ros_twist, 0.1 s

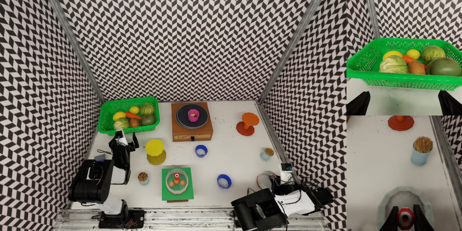R 155 -411 84, 77 0 -64, 0 -100 0, 20. L 371 334 128, 97 20 -16, 20 -98 1, 93. Camera -111 55 892, 63 1 -77, 0 -100 -2

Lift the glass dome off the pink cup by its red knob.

right_twist: {linear: {x: 0.000, y: 0.018, z: -0.008}, angular: {x: 0.08, y: 0.01, z: 0.01}}
right_gripper: {position: 0.000}
left_twist: {linear: {x: 0.000, y: 0.000, z: 0.000}, angular: {x: 0.00, y: 0.00, z: 0.00}}
left_gripper: {position: 0.093}
